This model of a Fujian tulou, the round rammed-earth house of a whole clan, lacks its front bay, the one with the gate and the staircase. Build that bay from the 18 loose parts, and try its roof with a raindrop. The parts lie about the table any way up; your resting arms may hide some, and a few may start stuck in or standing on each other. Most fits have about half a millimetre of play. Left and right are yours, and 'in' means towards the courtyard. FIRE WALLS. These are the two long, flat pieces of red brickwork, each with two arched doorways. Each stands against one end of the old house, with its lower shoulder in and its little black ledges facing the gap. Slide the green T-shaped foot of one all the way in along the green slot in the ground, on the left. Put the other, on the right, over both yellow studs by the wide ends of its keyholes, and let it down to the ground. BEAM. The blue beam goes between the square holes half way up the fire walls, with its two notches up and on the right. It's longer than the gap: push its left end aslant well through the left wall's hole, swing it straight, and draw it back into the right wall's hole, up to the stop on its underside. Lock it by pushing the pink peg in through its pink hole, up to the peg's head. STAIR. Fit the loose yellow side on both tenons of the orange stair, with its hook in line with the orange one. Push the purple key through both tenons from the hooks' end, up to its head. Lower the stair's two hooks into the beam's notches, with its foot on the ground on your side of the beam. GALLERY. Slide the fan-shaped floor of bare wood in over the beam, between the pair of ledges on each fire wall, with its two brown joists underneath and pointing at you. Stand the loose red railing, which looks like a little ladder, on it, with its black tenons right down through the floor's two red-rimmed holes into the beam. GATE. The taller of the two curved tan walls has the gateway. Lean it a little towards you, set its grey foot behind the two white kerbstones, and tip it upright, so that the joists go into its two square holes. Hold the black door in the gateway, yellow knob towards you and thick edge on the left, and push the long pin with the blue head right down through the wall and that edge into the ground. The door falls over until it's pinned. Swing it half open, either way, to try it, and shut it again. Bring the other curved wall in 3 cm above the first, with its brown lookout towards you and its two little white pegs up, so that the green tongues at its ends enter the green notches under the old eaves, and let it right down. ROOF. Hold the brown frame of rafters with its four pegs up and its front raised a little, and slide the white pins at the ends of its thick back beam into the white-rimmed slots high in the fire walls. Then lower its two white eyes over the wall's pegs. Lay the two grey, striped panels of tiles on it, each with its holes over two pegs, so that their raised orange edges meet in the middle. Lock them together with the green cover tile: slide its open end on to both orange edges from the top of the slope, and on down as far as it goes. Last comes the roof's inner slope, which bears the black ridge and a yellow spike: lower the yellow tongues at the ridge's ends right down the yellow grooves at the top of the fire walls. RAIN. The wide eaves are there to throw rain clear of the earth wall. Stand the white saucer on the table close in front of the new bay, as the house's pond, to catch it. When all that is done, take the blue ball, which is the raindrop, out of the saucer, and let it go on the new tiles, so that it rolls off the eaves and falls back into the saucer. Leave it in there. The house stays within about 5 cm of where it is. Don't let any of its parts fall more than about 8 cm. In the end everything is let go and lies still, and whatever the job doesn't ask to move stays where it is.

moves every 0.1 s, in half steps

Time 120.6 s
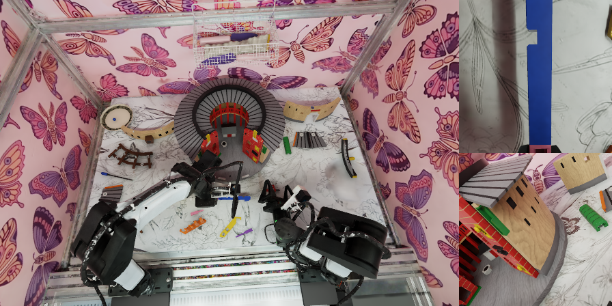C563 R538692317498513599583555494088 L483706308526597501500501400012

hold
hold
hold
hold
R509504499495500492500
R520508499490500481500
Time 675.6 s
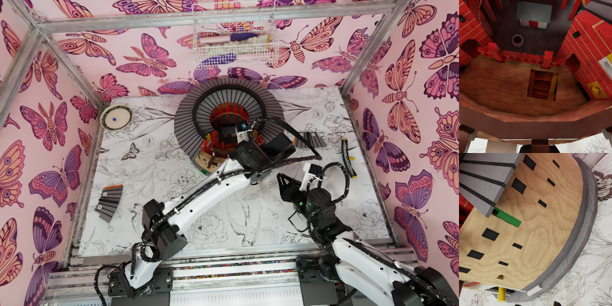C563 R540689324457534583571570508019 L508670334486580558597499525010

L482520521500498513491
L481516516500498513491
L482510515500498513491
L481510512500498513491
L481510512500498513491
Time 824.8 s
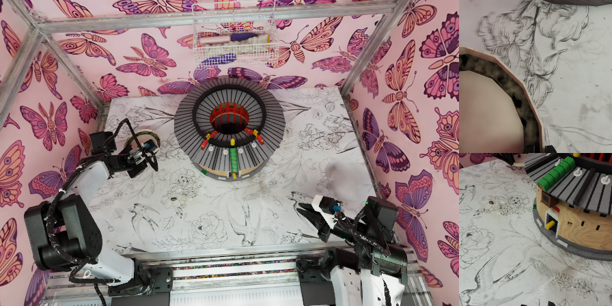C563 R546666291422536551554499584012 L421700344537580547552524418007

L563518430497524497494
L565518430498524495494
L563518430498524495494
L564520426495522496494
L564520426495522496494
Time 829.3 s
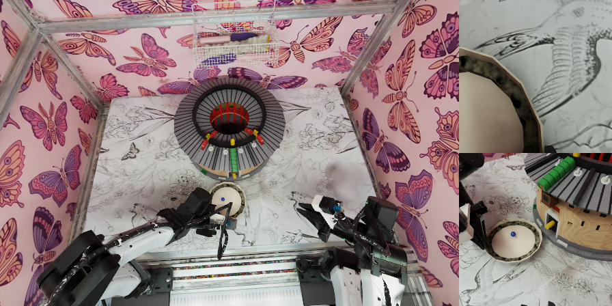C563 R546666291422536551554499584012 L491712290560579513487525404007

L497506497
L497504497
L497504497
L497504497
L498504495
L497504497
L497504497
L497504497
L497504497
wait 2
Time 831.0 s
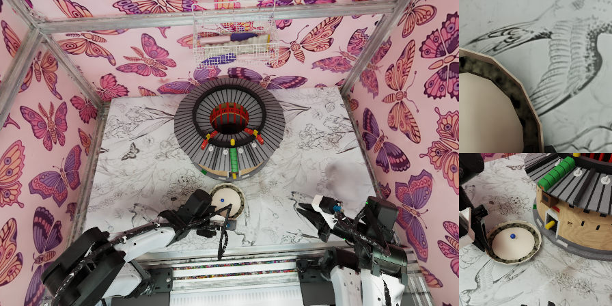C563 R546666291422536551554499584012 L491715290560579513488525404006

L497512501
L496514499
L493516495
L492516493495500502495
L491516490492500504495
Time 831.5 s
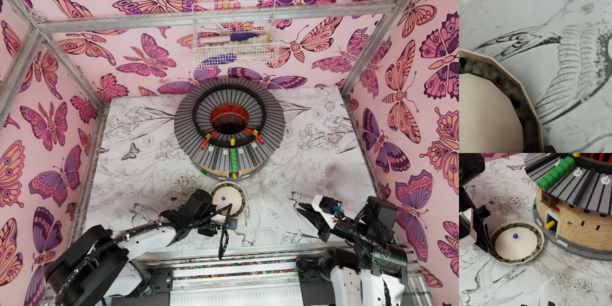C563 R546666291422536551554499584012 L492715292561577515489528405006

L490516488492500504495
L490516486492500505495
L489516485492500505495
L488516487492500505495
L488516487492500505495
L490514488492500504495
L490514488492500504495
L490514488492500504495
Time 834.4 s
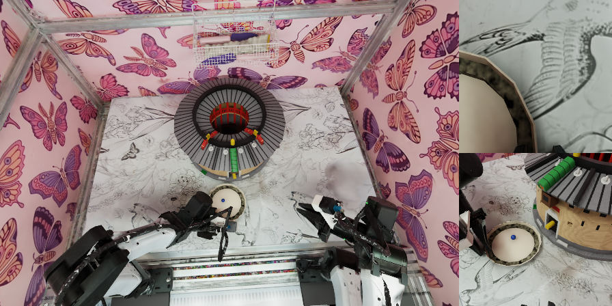C563 R546666291422536551554499584012 L492716289561579513488524404017

L505492508
L505492510
L504488508
L502484507503500499500
L502478507
L505472508
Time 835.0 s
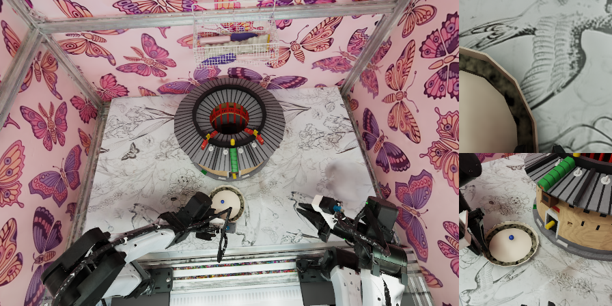C563 R546666291422536551554499584012 L490716287559580511488522403017

L508466514506498496500
L510460519508498495500
L509450522510500491500
L506440524511500489500
L501430526511500487500
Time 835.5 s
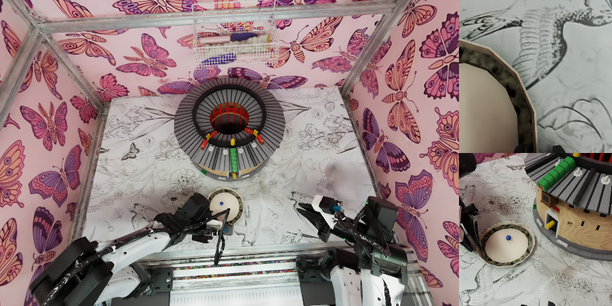C563 R546666291422536551554499584012 L487713285556582509487520403017

L500420528513498488500
L507434528511500487500
L514450525509502488500
L517466523508502490500
L521468525509502488500
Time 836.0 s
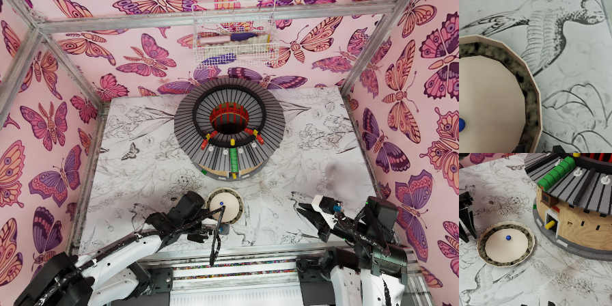C563 R546666291422536551554499584012 L484708285556582510488521403017

L524466528509500486500
L525464531512500485500
L522468527509500486500
L518476522508500490500
L512484513505500493500
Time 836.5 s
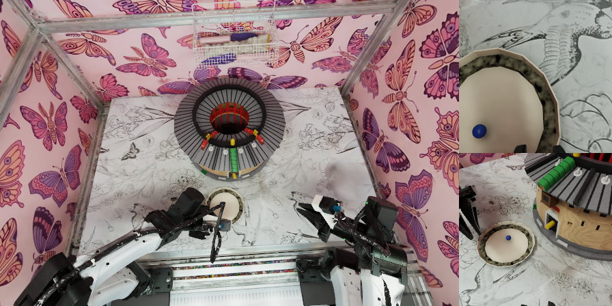C563 R546666291422536551554499584012 L487705288560579513489524404017

L506492507
hold
hold
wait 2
R499502502487500500500 L471504487499506502500
R498502506474502496500 L443508474497512503500
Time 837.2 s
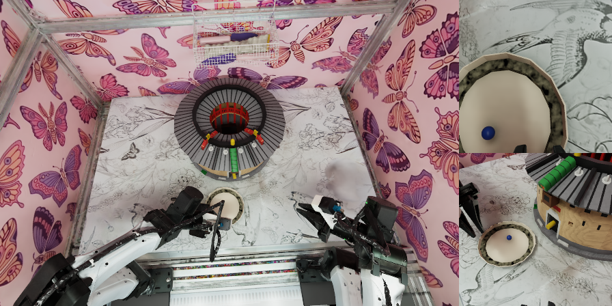C563 R545666291421537549553501585012 L486703290562577515489527404017

R498502506474504496500 L445512471495512502500
R498498510471504493500 L433522458492514505500
R500498513467506492500 L422528452489514507500
R499496515465504491500 L415526453489512507500
R495500519459506489513 L413522459490508505500
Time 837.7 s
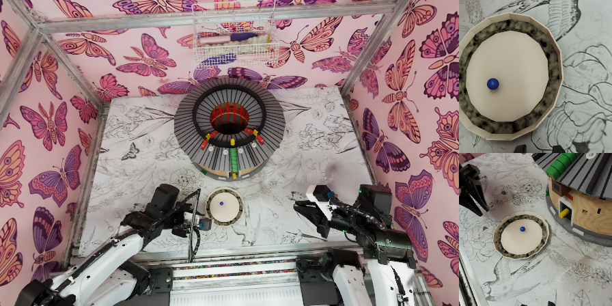C563 R543665292421548539551515585015 L472702290562577516488529405017

R490502520456506486513 L414520461490508503500
R494500517464506487507 L434522460489506502500
R492502522464506482500 L443520459489508502500
R487506523462506477500 L447520459487506501500
R473508526457504471500 L443518464487502501500
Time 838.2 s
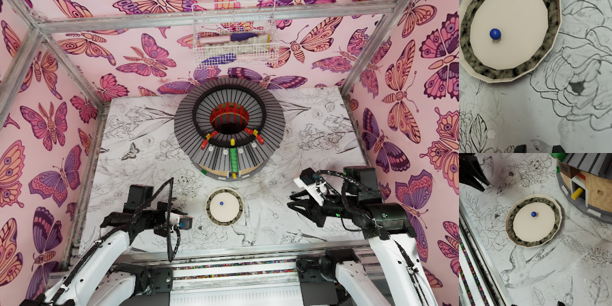C563 R539665295426563522550530581024 L457702291561577519492530405017

R469514531455506466500 L449516466487504500500
R467522532459510461500 L475512463487508500500
R462524533462510458500 L494510466488510498500
R455530528468512454500 L505506470488510498500
R449532528474512450500 L507504475489506496500
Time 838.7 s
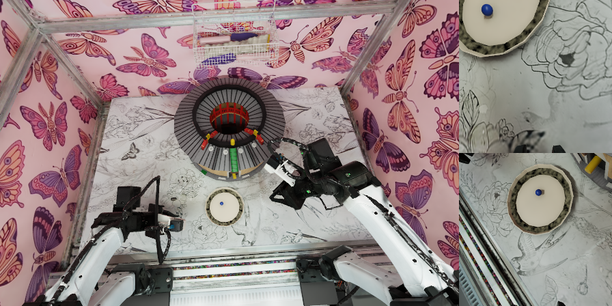C563 R527669300443582500555539574024 L452704289560578519491530405017

R445540522479512447500 L507504477488504498500
R444544519485514448500 L507504477488504498500
R464536516490514458500 L505504481488502498500
R463534512498514461500 L503504486493502497500
R458536510500512460500 L503502493
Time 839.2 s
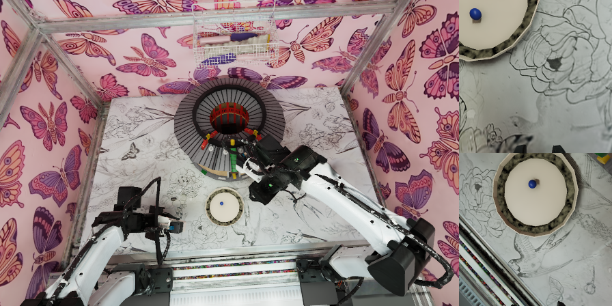C563 R514676301466594493565529570024 L452704287561578514490525404017

R450538507502508460500
R442544500506506462500
R447546499509506465500
R444544496513504466500
R461534502510506474500
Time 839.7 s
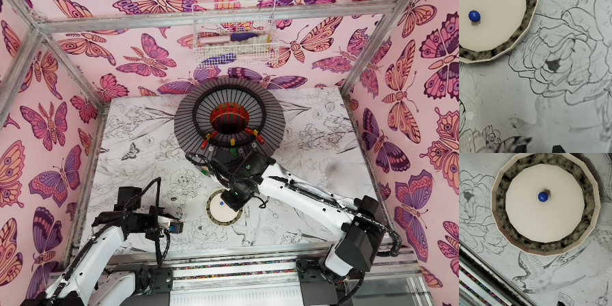C563 R499684298485599494567515573024 L453704287562578514489525404017

R464540504511504476500
R463546503513500477500
R454552502513496477500
R461558513510496480500
R479556528507500486500
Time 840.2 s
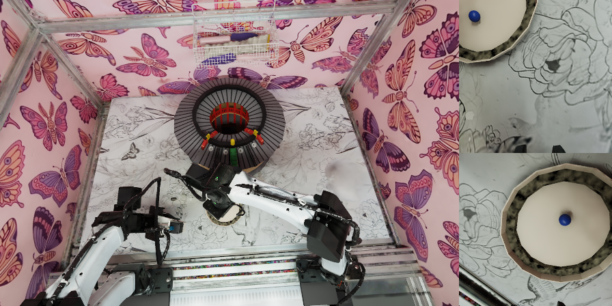C563 R489693296496600497565505576024 L453704287562578514489525404017

R492548540508502490500
R495538541507504494500
R495532541506502496500
R499528538506502496500
R502524535506500496500
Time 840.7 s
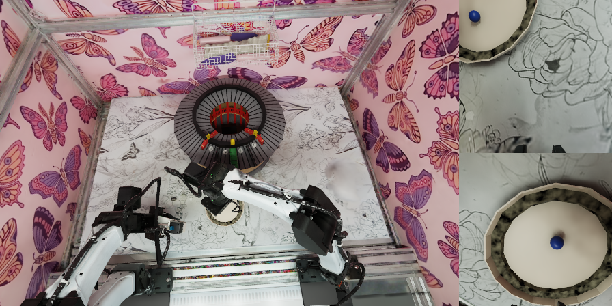C563 R488700300498600498566503575024 L453704287562578514489525404017

R503522531506500496500
R504522529504500495500
R505524527504500495500
R505526527504498495500
R504520525504498495500
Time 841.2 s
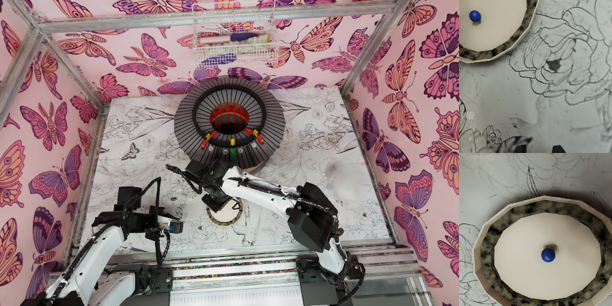C563 R488702303498600498566503575024 L453704287562577514489525404017

R505516521504498495500
R504514517504500495500
R505512515504500495500
R505512515504500495500
R507512515502500494500
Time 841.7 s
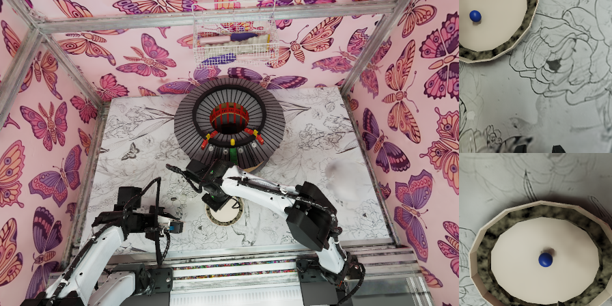C563 R488703304498600499566502575024 L453704287562577514489526404017

R506510513
R504506508
hold
hold
hold
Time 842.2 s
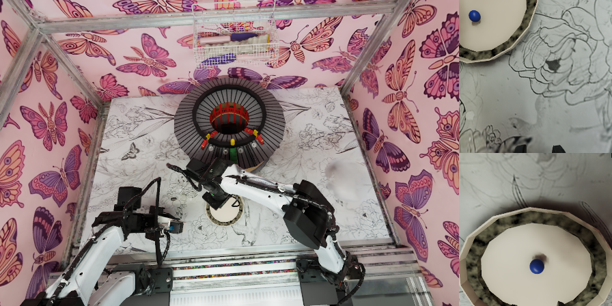C563 R489704306499600500566501575024 L453704287562578514489525404017

hold
hold
hold
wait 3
R498514499502500501500 L505484493495494490500
R494528500 L509468488491488479500
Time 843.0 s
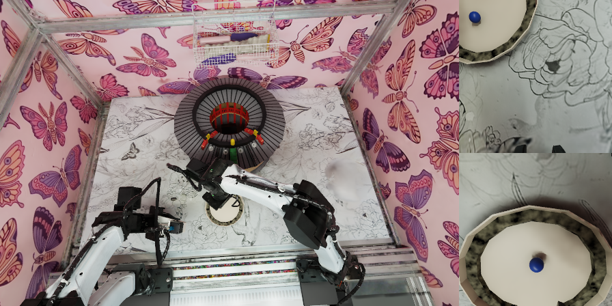C563 R489704306500600500566501575024 L453704286563577514490525404017

R496542499 L510448485489478468500
R503554497 L509432486489472462500
R506554496 L511420489488468457500
R501546498 L512416490485468454500
R497536501 L512412492486466452500
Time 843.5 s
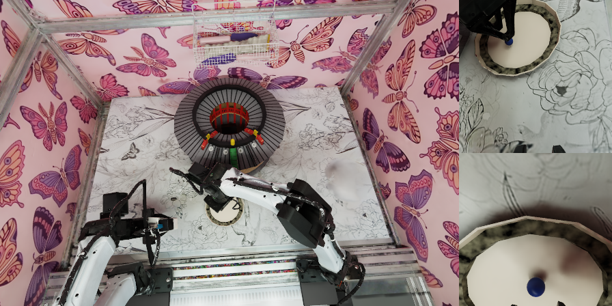C563 R489712305500600499566500575024 L453693285574563524514521403017

R497532501502500501500 L508408495488466453500
R500528500 L507404498490466453500
R501526498 L506404500490466453500
R503520497 L506428500490476464500
R503518497 L504432500491478467500
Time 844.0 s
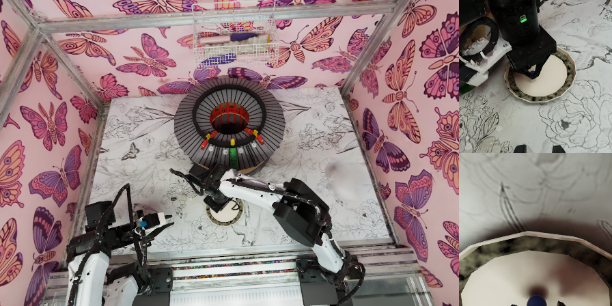C563 R489714306500600500566500575024 L453680285581545538537512408017

R503516497 L502436501492480469500
R506518496 L499436504496480471500
R506516496 L499440504498482476500
R506514496 L499446502501484481500
R506512496 L499452502502486484500
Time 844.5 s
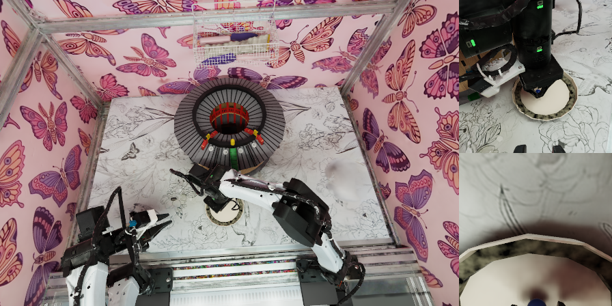C563 R489715306499600500566500575024 L453673285581535547549504413017

R506512496 L499456504501488485500
R505512498 L499460504500490487500
R501506498 L497460503502490488500
L496458505506490489500
L496464505507492492500
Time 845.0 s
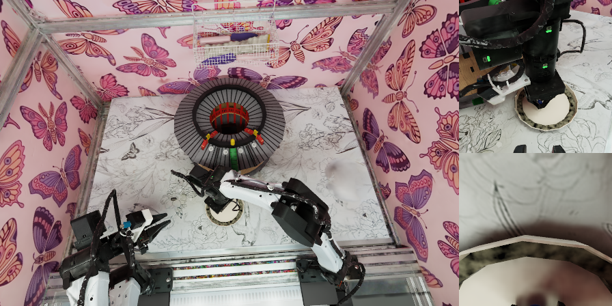C563 R489717306500600500566500575024 L453669284580530552554500416017

L499470504506496496500
L499474504505498498500
L498478506506498500500
L498478506506498500500
L498478506508498501500
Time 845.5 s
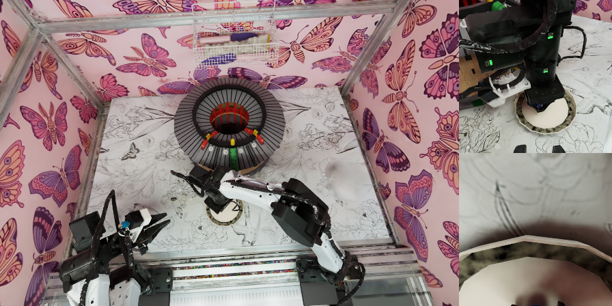C563 R489717306500600500566500575024 L453667284580529553556498417017

L499480504508500501500
L499486502
L499494502
hold
hold
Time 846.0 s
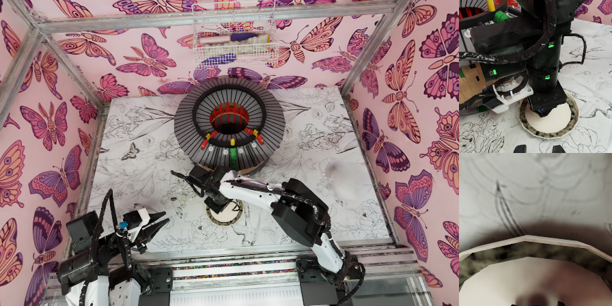C563 R489717306500600500566500575024 L453665285580527554555501417017

hold
R502500501498500499475
R502500501498500499475
R502500501500500500488
R500500500500500500488
R500500500500500500488
R504490501
R504480500498500499490
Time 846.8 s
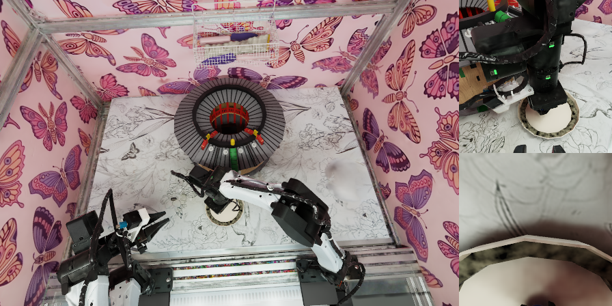C563 R489717305500600500566500575012 L453665285580527554556501417017

R504464501
R503450503
R493436506
R492430505502500505490
R494440504502500505490
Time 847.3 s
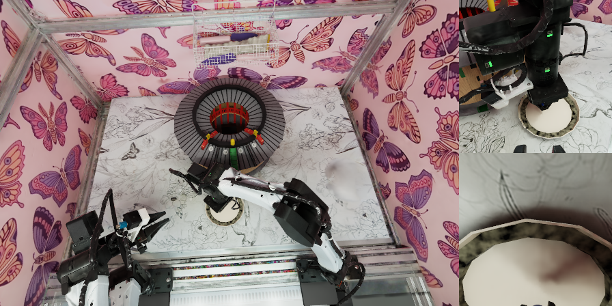C563 R490712305503600498566499575012 L453665285580527554556501417017

R496452505504500508490
R496460505504502508490
R493460506505502508490
R493462506505500508490
R493462508505500508490
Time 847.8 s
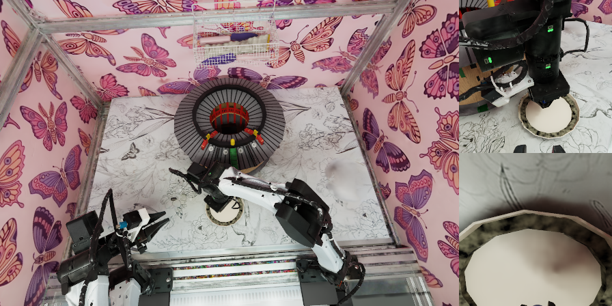C563 R490710305503600498566499575012 L453665285580527554556501417017

R493466508504500508490
R493478506502500505490
R495492502
hold
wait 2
R504484484503512497490
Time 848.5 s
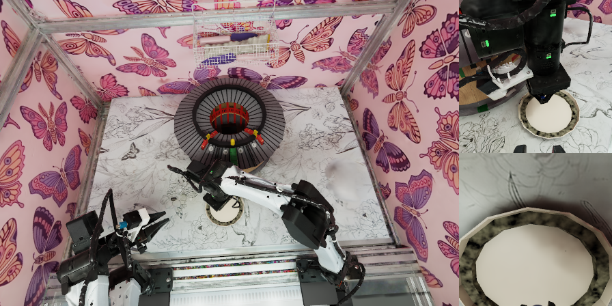C563 R489706306501600500566500575012 L453665285580527554556501417017

R508466467507522492490
R510438446514532492490
R510418429519538494490
R511410430522540498490
R518412436523542500490
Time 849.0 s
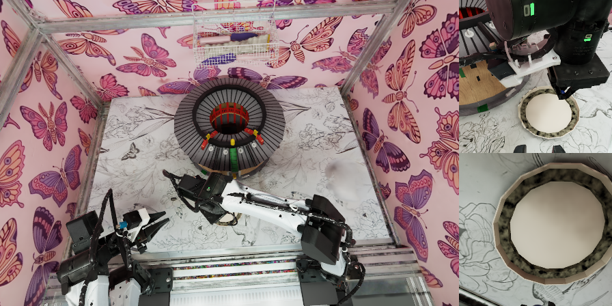C563 R489692294501600508577494564012 L453665285580527554556501417017

R517430466525542503490
R512442492524540505490
R506456536528544506490
R501462566529546509490
R500466585531546509490
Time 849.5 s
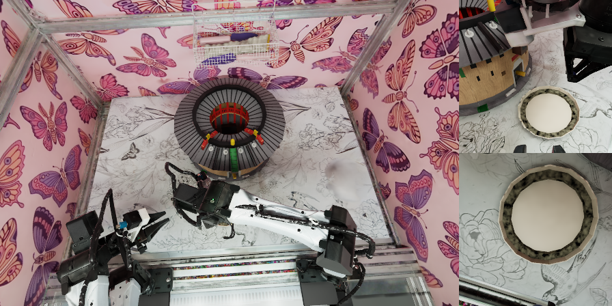C563 R489681294499598521589492545012 L453665285580527554556501417017

R502472597529546509490
R504486574522536504490
R504492574522534504490
R505500577521536501490
R502506563517530500490
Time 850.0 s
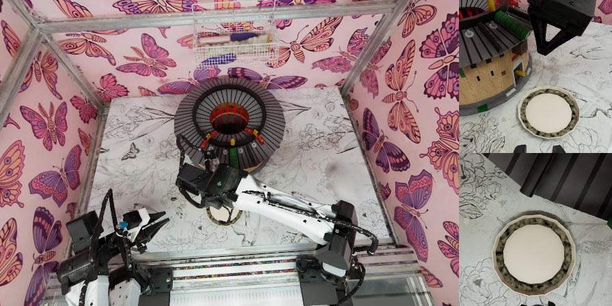C563 R489674307497594534597494523012 L453665285580527554556501417017

R504502570518532503490
R506500569518532503490
R504500563518528503490
R505502562516526502490
R506506553515522499490
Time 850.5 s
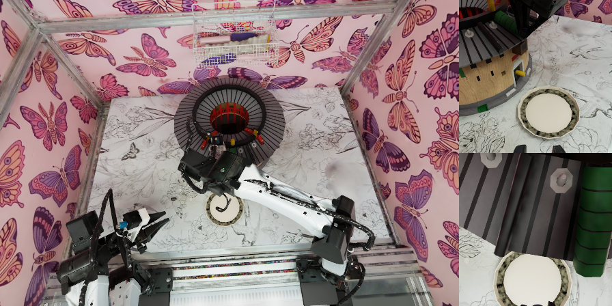C563 R491670317499591542600497508012 L453665285580527554556501417017

R502508552513520500490
R500510545511518500490
R499512538511516500490
R498512533509514499490
R500514534510514497490
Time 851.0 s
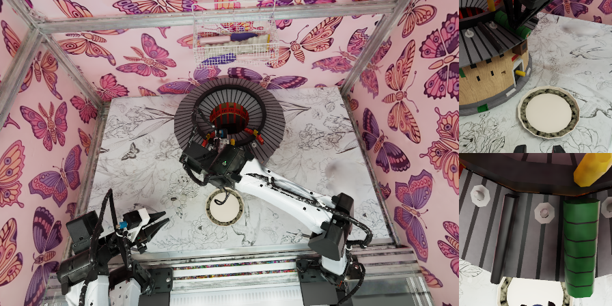C563 R492668322500589545600500500012 L453665285580527554556501417017

R499512536509514499490
R502514535510514497490
R501516532510512497490
R498516527508510496490
R496518522506508496490
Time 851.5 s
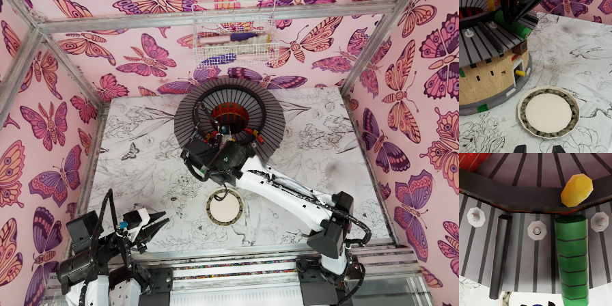C563 R493667325501588548600501496012 L453665285580527554556501417017

R495520519505506498490
R496522518506506496490
R498522516504506495490
R498522516504506495490
R497520514503506497490
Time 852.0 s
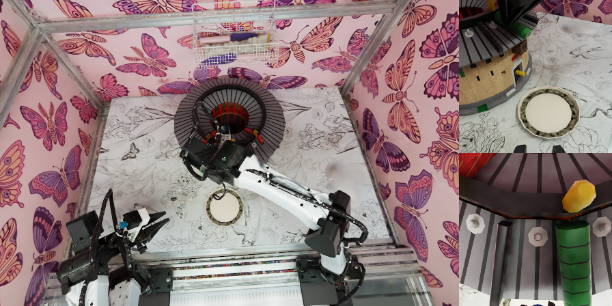C563 R493668326503587549600500494012 L453665285580527554556501417017

R496512509
R498504506
hold
hold
hold
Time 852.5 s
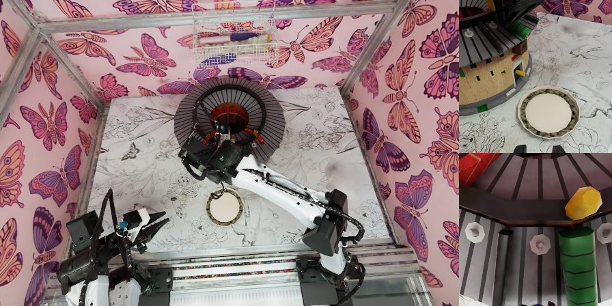C563 R492669328504587550600500492012 L453665285580527554556501417017

R503504499
hold
R503504499
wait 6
R499506504
R496512509
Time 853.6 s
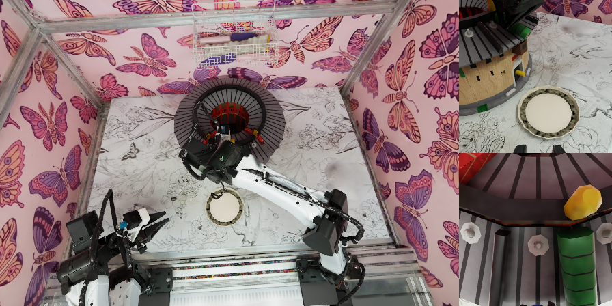C563 R493670328504587550600500492012 L453665285580527554556501417017

R497518514
R497522514
R496524509
R497522507
R494514504
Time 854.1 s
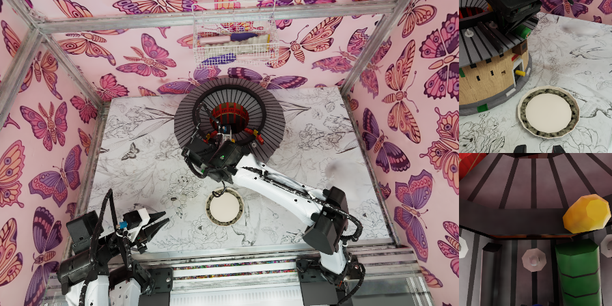C563 R493673330505587550600499491012 L453665285580527554556501417017

R495508502
R496504500
R496504499
R496502499
R496500499
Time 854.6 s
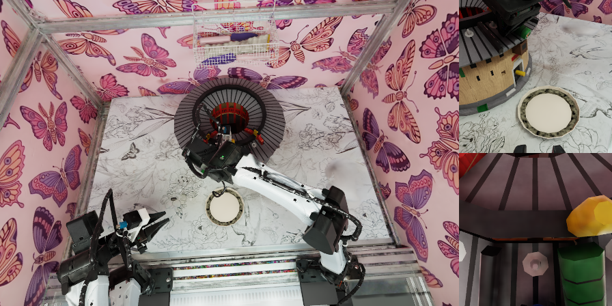C563 R493674330505586550600499491012 L453665285580527554556501417017

R496500499498498499514
R496500499498498499510
R496500499500498500508
hold
hold
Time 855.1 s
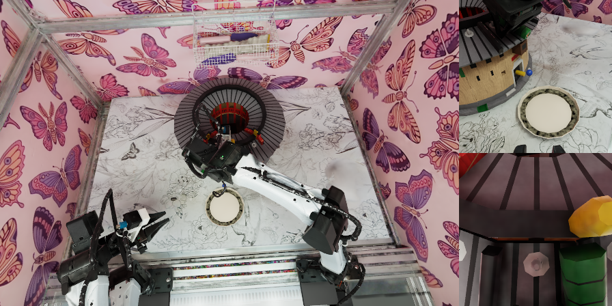C563 R493674330505587550600499492022 L453665285580527554556501417017

hold
hold
hold
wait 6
R500484489
R501472479498500499500
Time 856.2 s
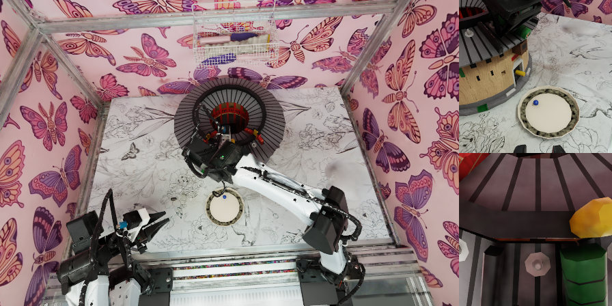C563 R493673330504586550600499492022 L453665285580527554556501417017

R500452470
R498442461498500499500
R503462465
R512490474496502494500
R518508485495504492500
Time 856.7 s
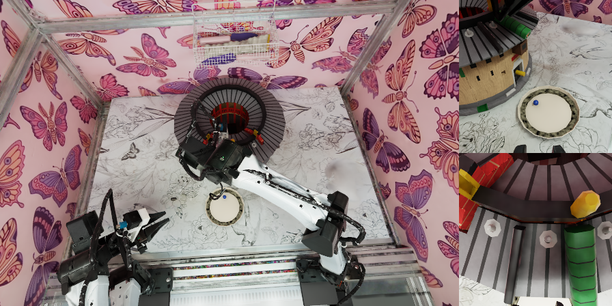C563 R491664326502586551600502494022 L453665285580527554556501417017

R514508490496504494500
R512506492498504495500
R508506495
R506504496
R503504497
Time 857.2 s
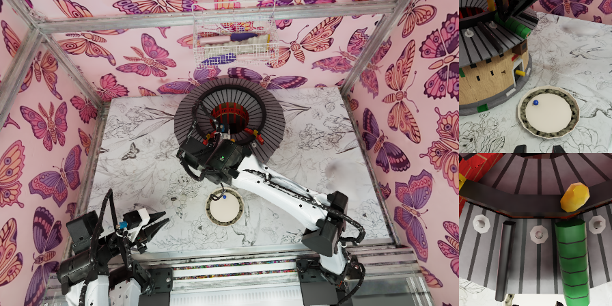C563 R492665325504587549600500492022 L453665285580527554556501417017

hold
hold
hold
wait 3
R521498501490488503500
R540496502479476505500
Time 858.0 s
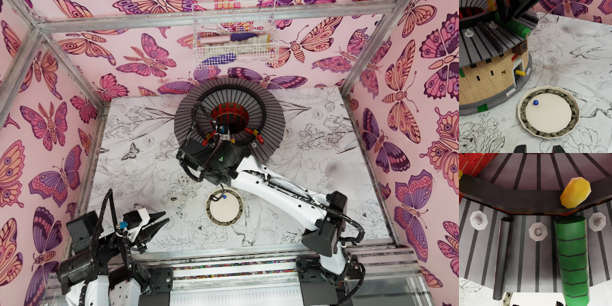C563 R493667325505588547600498494022 L453665285580527554556501417017

R563488496472466511500
R578464497473462520500
R568454489478462524500
R556454481483458528500
R555466474485456529500
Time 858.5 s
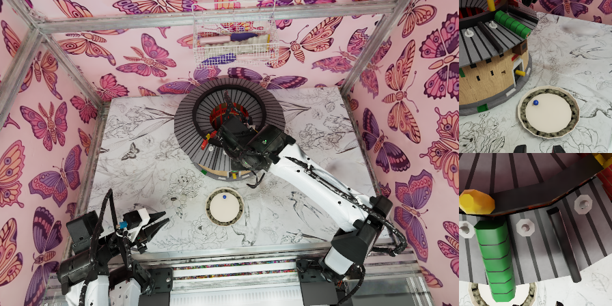C563 R511664326494594533600503508022 L453665285580527554556501417017

R556476470485456529500
R558470466492456533500
R556466463497456537500
R544468463502458535500
R538468456507456539500
